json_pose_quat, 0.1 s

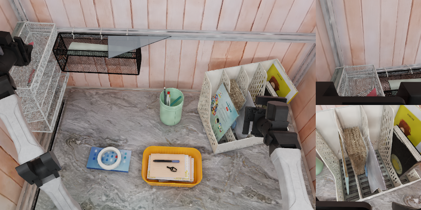R 342 -314 239, 76 -3 -65, -4 -100 0, 74. L 488 502 471, 99 -11 -7, -11 -99 -5, 31. Camera -192 26 1134, 57 2 -82, 4 -100 0
{"right": {"position": [0.342, -0.314, 0.239], "rotation": [0.007, 0.908, -0.017, 0.418], "gripper": 0.074}, "left": {"position": [0.488, 0.502, 0.471], "rotation": [0.021, 0.729, -0.058, 0.681], "gripper": 0.031}}

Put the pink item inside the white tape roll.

{"right": {"rotation": [0.007, 0.909, -0.017, 0.417]}, "left": {"position": [0.492, 0.506, 0.465], "rotation": [0.019, 0.733, -0.058, 0.678], "gripper": 0.000}}
